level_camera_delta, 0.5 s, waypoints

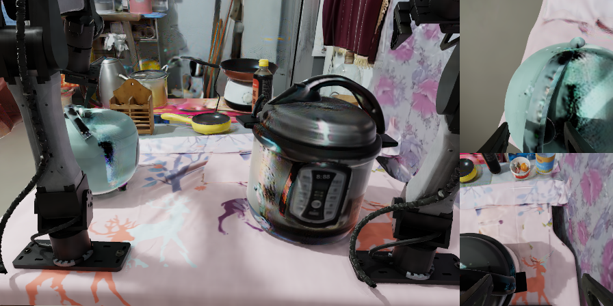R 367 64 659, 3 75 66, 100 0 -4, 93. L -379 210 767, -33 93 13, 90 27 35, 57. Camera 437, 0 41 91, 100 -1 0

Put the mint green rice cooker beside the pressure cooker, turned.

R499500501500500500499 L503510493500503499499
